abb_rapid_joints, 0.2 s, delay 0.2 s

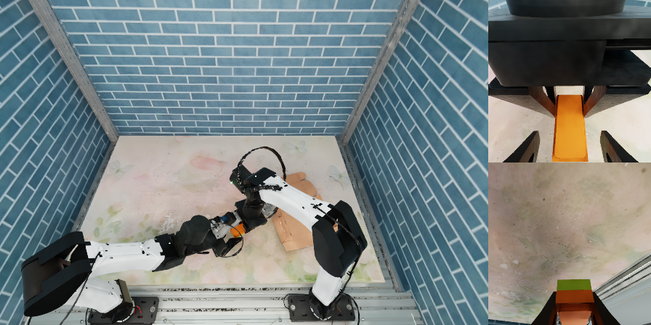R joints 39 100 79 -66 -14 100, 227 -68 109, -13 20 -97, -87 -49 2, 31. L joints -57 82 31 23 2 2, 208 -35 113, 43 -76 -48, -87 -49 0, 59. Camera -120 -49 889, 63 -2 -78, -1 -100 2
T_ROB_R: MoveAbsJ [39.2,99.9,78.5,-66.5,-13.8,100.0], vmax, fine, tool0;
T_ROB_R: g_MoveTo 30.8;
T_ROB_L: MoveAbsJ [-57.4,82.4,31.1,22.7,2.3,1.7], vmax, fine, tool0;
T_ROB_L: g_MoveTo 59.1;

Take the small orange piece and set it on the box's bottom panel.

T_ROB_R: MoveAbsJ [30.5,97.7,75.6,-67.7,-13.8,91.9], vmax, fine, tool0;
T_ROB_R: g_MoveTo 0.0;
T_ROB_L: MoveAbsJ [-54.7,65.4,22.3,13.6,4.4,2.9], vmax, fine, tool0;
T_ROB_L: g_MoveTo 60.4;
